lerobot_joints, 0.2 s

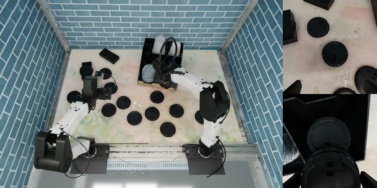R joints 33 111 87 -49 23 53, 396 -120 99, 42 -18 -89, -38 -93 0, 90. L joints -8 67 37 -16 0 0, 324 257 121, 68 -10 -72, -15 -99 0, 94. Camera -139 46 936, 47 -1 -88, 0 -100 1
{"right_j1.pos": 33.5, "right_j2.pos": 111.5, "right_j3.pos": 87.2, "right_j4.pos": -48.8, "right_j5.pos": 23.1, "right_j6.pos": 52.6, "right_grip.pos": 96, "left_j1.pos": -7.7, "left_j2.pos": 66.8, "left_j3.pos": 36.8, "left_j4.pos": -15.9, "left_j5.pos": 0.1, "left_j6.pos": 0.4, "left_grip.pos": 100}

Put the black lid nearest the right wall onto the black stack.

{"right_j1.pos": 33.5, "right_j2.pos": 111.1, "right_j3.pos": 88.2, "right_j4.pos": -49.6, "right_j5.pos": 24.9, "right_j6.pos": 52.6, "right_grip.pos": 93, "left_j1.pos": -7.7, "left_j2.pos": 66.8, "left_j3.pos": 36.8, "left_j4.pos": -15.9, "left_j5.pos": 0.1, "left_j6.pos": 0.4, "left_grip.pos": 100}
